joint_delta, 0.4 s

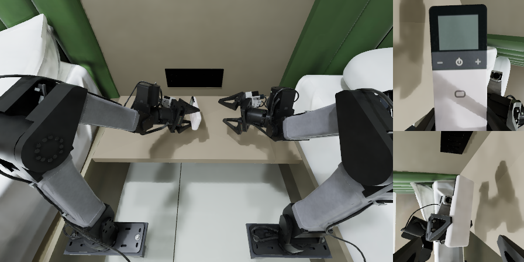R joints 2 92 37 30 -55 62, 369 -96 147, 50 84 -23, -3 -25 -97, 92. L joints -18 98 46 21 43 -72, 370 15 120, 38 -84 -39, 24 -32 92, 56. Camera -82 -5 570, 65 1 -76, 1 -100 -1

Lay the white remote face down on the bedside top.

R517587507707432633500 L517551466771571403485
